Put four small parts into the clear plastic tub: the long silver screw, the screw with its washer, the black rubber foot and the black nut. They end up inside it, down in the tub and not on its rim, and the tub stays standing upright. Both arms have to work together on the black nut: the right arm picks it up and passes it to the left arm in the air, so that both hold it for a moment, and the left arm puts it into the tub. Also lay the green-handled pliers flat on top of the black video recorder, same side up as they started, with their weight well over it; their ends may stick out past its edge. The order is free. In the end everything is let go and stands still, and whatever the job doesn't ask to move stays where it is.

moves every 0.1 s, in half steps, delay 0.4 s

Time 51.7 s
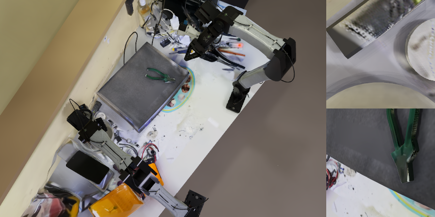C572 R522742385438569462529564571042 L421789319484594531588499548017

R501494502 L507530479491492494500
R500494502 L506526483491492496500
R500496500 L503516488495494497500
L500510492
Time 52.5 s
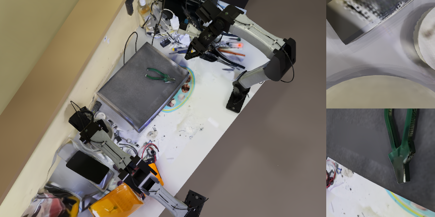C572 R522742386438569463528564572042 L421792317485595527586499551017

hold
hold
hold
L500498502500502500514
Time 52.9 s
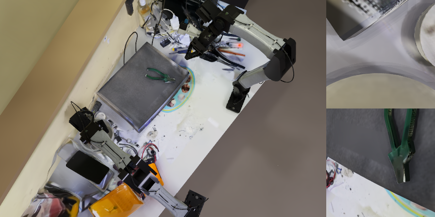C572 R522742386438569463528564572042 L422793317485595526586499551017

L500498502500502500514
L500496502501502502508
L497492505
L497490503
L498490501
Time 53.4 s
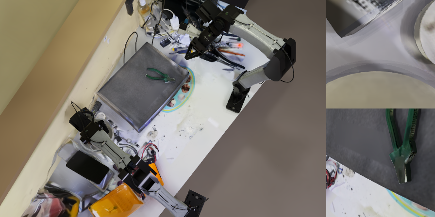C572 R522741385438569463528564572042 L422794316486596525586499551026

L490472508505500505500
L485452513506500508500
L496424507506510508500
L506398501505518505500
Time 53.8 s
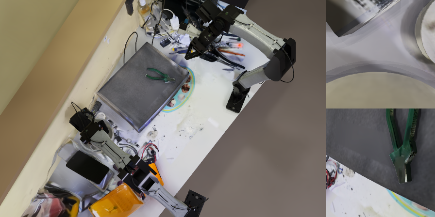C572 R522741385438569463528564572042 L422794316486596525586499551030

L520380494503528503500
L520358501511536507500
L528356505514542510500
L536360504516544512500
L548372507518542512500
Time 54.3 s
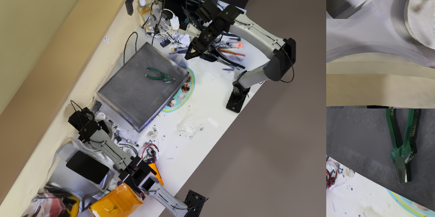C572 R522741385438569463528564572042 L425787314492597522589497546030

L557382511518540512500
L574408507514538510500
L591440507509536504500
L596466511508532502500
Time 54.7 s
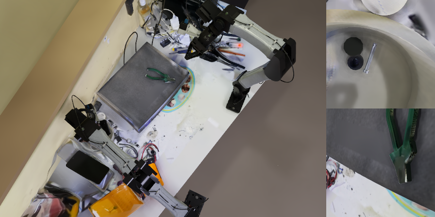C572 R522741385438569463528564572042 L430773313497597524596496529030

L594478510508528502500
L591480507508526502500
L591478505508526502500
L589478507510524502500
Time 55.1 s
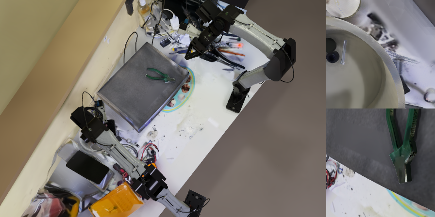C572 R522741385438569463528564572042 L442765313499596528599497512030

L591480507510524502500
L591482507508524502500
L591482505508524502500
L589484507508522502500
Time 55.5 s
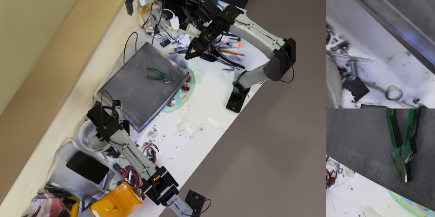C572 R522741385438569463528564572042 L456766314503596528600497500030

L589484505508522500500
L587486504508522500500
L587486504508522500500
L587488504508522500500
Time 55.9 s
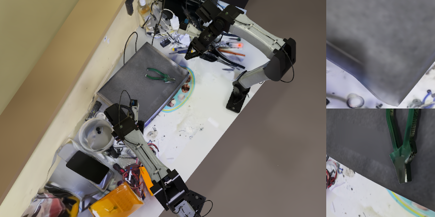C572 R522741385438569463528564572042 L471768315506596528599497488030

L589488505508522500500
L589488505506522499500
L587490504506520499500
L587490504506520499500
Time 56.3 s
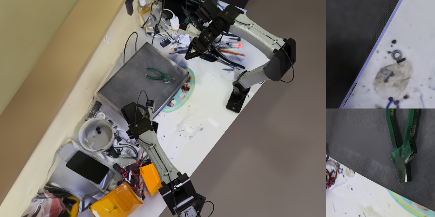C572 R522741385438569463528564572042 L485769316509596527597498476030

L586492502507518497500
L584492501507516497500
L584496501507514497500
L584498501507514497500
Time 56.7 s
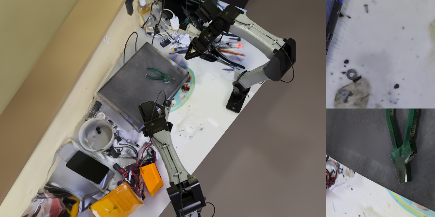C572 R522741385438569463528564572042 L499771317513596526593498463030

L582502501504516499500
L580506501504518499500
L578510500504520499500
L570514498504520499500
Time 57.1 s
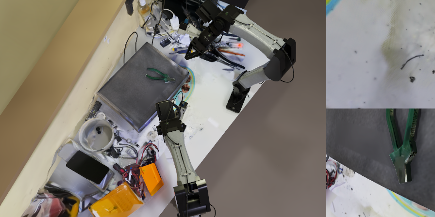C572 R522741385438569463528564572042 L513773317516595525588498452030

L558514497502520499500
L548514497502518499500
L529510499500512498500
L528514496500512498500
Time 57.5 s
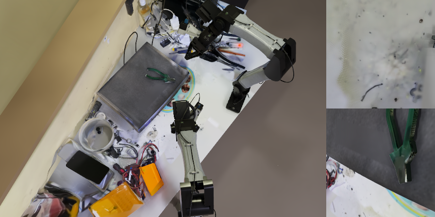C572 R522741385438569463528564572042 L527777318519595524581498441030

L525516498499512498500
L528518496499512498500
L526518496499512498500
L524516495499510498500
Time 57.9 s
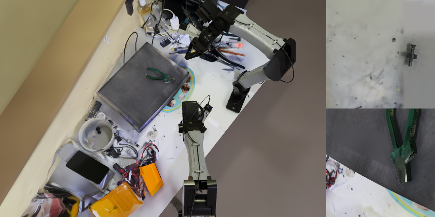C572 R522741385438569463528564572042 L532778318521595524577500436030

L524516495499510498500
L524518495497510497500
L521516497497510497500
L515514495499508498500
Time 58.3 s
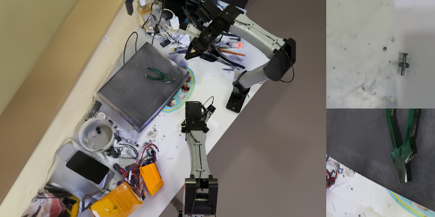C572 R522741385438569463528564572042 L535780319522595524574500433030

L513508499499506498500
L509504496
L509504496
L509504496
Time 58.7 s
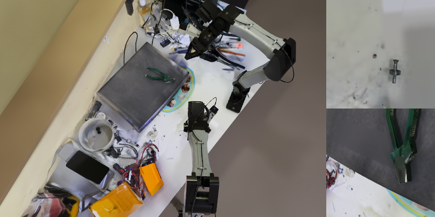C572 R522741385438569463528564572042 L537781318522595522572500431030

L509504498
L507504497
L505502497
hold
hold
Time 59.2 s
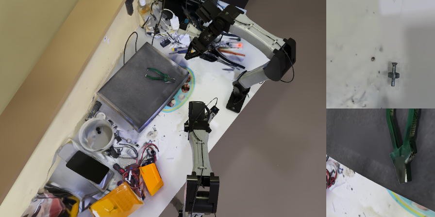C572 R522741385438569463528564572042 L538782319522595522571500430030

hold
hold
hold
L506512501500502500500
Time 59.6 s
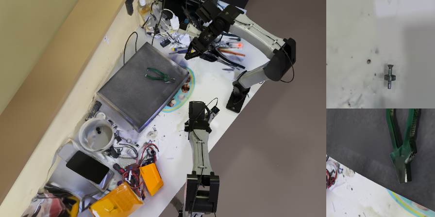C572 R522741385438569463528564572042 L539782318524595521570499429030

L511526505500504500500
L519546507500508500500
L521556505500508500500
L514542501498506500500
L510536502
L508530508
L509532506
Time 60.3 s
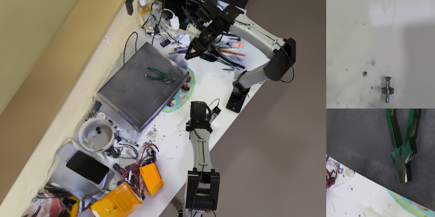C572 R522741385438569463528564572042 L542788320525595521568499426030

L508532502
L504520501
L502518500
L500518502
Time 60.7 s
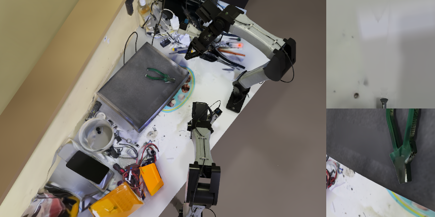C572 R522741385438569463528564572042 L543793320525595520566499425030

L498522500
L499524498
L499524498
L498516500
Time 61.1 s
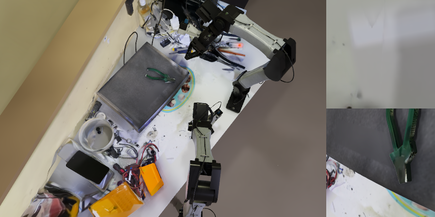C572 R522741385438569463528564572042 L544795321525595520566499425030

L498510500
L498506501
L498506501
L498506501
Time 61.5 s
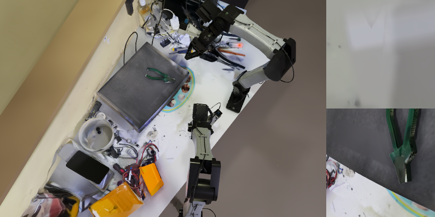C572 R522741385438569463528564572042 L544798320525595520566498425030

L498506501
L498504500
L498504500
L499504498
L499504498500498500470
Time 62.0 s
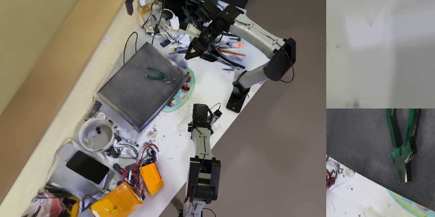C572 R522741385438569463528564572042 L544798321525595520566499425030

L499504498500498500470
L497504495498500501491
L499504494498500501492
L499504496498500501492
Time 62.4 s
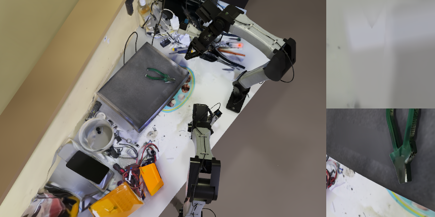C572 R522741385438569463528564572042 L544798321525594521566499425009

L499504494
L499504494
L499504494
L499504494
L499504494
L499504494
L499504494
L499504494
L499504494
L500474510506500499505
L502444525513500499500
L486434515508492500500
L471422508504484501500
L455416510505476503500
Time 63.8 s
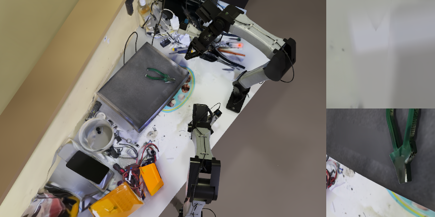C572 R522741385438569463528564572042 L544798321525594522566499425009

L439414516507468504500
L423410521509462506500
L418408526511462507500
L414406531515466508500
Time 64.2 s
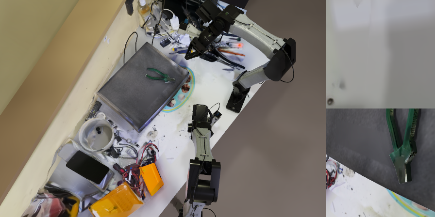C572 R522741385438569463528564572042 L542796316524596515570494428009

L411410528517472506500
L408416525517476506500
L404422522515478508500
L405426520515480508500
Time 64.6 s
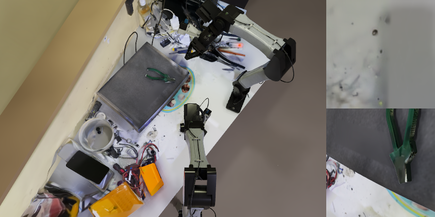C572 R522741385438569463528564572042 L531789315520597515582492443009

L403430520515482508500
L401434518514484510500
L401438518514484510500
L402444516512484509500
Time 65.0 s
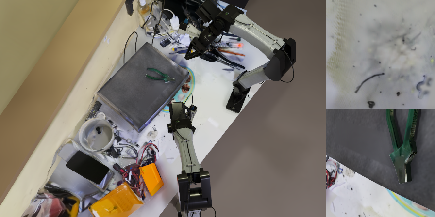C572 R522741385438569463528564572042 L517783315517597517589492456009

L403448512510486509500
L401454511506486508500
L401460509504486507500
L401460509506486510500
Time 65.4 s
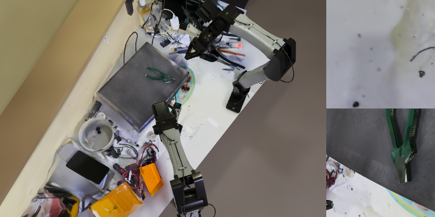C572 R522741385438569463528564572042 L503778315514597521594493468009

L402458507506486510500
L400456505506484510500
L398458505504484509500
L397460502504484509500
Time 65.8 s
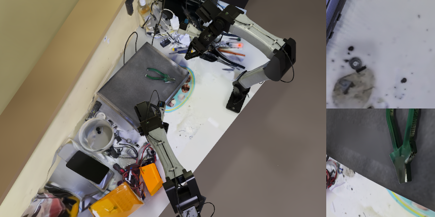C572 R522741385438569463528564572042 L489774315511597521597493478009

L396460504504484511500
L397460502504484511500
L397460500504484511500
L398462498502484511500
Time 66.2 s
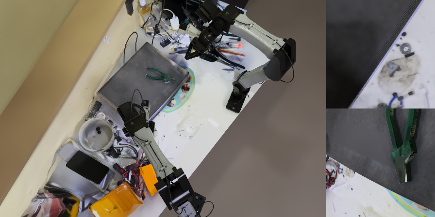C572 R522741385438569463528564572042 L475771314509597522599493490009

L396466498502482511500
L395476502502480511500
L397486502502478511500
L401502503504478509500
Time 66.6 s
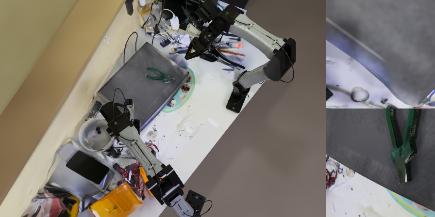C572 R522741385438569463528564572042 L460768314506597521600494500009

L405510502506478510500
L413522504506480508500
L416528507508480508500
L423536513510482511500
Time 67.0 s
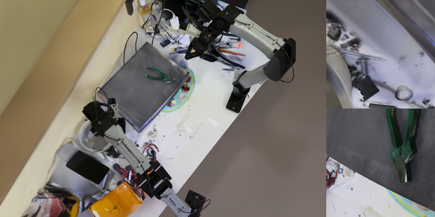C572 R522741385438569463528564572042 L445769315502598522599495510009

L431538512510482509500
L451520507509488506500
L460520505507488504500
L459518507507490506500
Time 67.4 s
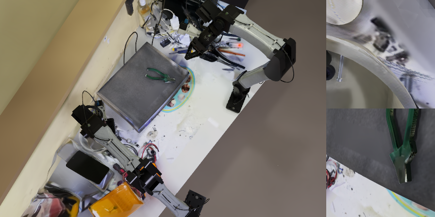C572 R522741385438569463528564572042 L433778316498597524598497520009

L462522505507490504500
L467518502506490501500
L475514500504492501500
L480508499503496503500
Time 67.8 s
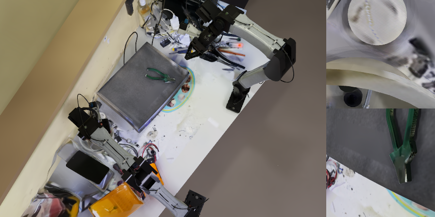C572 R522741385438569463528564572042 L427784318494596527597498526009

L483502502505498505500
L486504499
L493510494
L491506496
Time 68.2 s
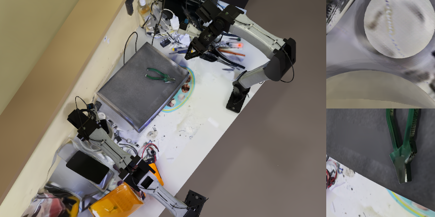C572 R522741385438569463528564572042 L425790319494596528596498529009

L493504494
L491498496
L491492496
L490486498
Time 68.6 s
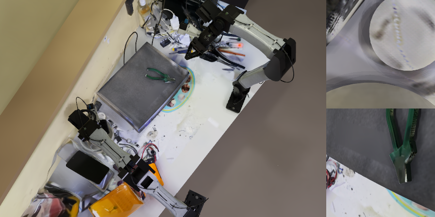C572 R522741385438569463528564572042 L424793319493596528596498529009

L488484497
L491486496
L491486496
L492486498
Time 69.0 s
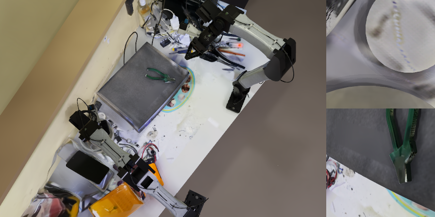C572 R522741385438569463528564572042 L424795319494596528596498529009

L496486499
L498486501
L500486502
L500486502
L500488502
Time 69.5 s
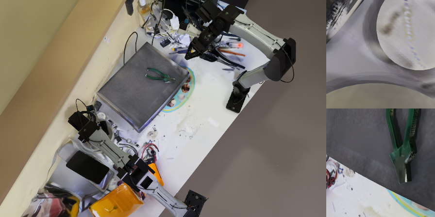C572 R522741385438569463528564572042 L423795318493596528596498529009

L498488501
L498488501
L498488501
L500488502
L500490502
L500496502
hold
L500504500
hold
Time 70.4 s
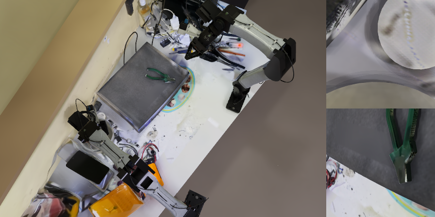C572 R522741385438569463528564572042 L423793318492595529596499529009

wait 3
L500502500500500500527
L500504500500500500527
L500504500500500500514
hold
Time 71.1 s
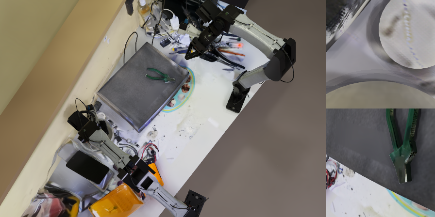C572 R522741385438569462528564572042 L423793318492595529596499529009

hold
hold
L495488503502500500500
L490472508503500503500
